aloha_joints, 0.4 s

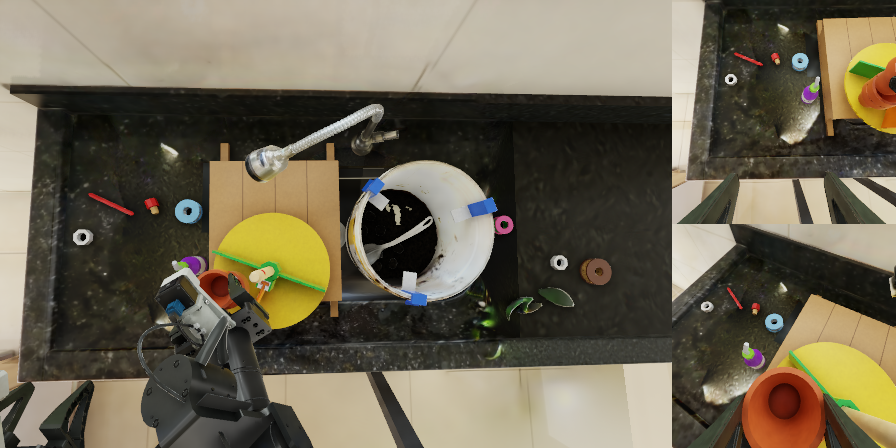R joints 45 112 87 -18 10 11, 402 134 213, 63 38 -67, 51 -86 -2, 59. L joints 23 68 62 -52 13 20, 289 308 262, 57 -1 -82, -2 -100 0, 69. Camera 459 -10 692, 8 -7 -99, -1 -100 6
[0.397, 1.181, 1.079, -0.901, 0.234, 0.342, 0.75, 0.793, 1.957, 1.514, -0.310, 0.183, 0.190, 0.64]

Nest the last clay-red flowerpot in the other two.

[0.397, 1.181, 1.079, -0.901, 0.234, 0.342, 0.74, 0.794, 1.970, 1.445, -0.284, 0.182, 0.193, 0.20]
